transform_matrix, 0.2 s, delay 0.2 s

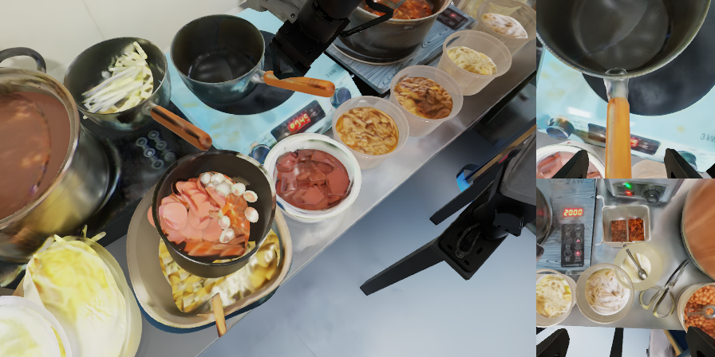R 267 -270 314, 46 2 -89, 2 -100 -1, 92. L 411 364 198, 40 11 -91, 27 -96 0, 61. Camera 111 665 591, 34 -29 -89, -64 -76 0
right matrix: 0.889 0.015 0.458 0.267 0.008 -1.000 0.019 -0.270 0.459 -0.013 -0.889 0.314; gripper: 0.092
left matrix: 0.879 0.266 0.396 0.411 0.244 -0.964 0.105 0.364 0.410 0.004 -0.912 0.198; gripper: 0.061

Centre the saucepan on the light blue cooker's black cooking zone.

left matrix: 0.879 0.269 0.394 0.415 0.246 -0.963 0.107 0.368 0.408 0.003 -0.913 0.187; gripper: 0.060
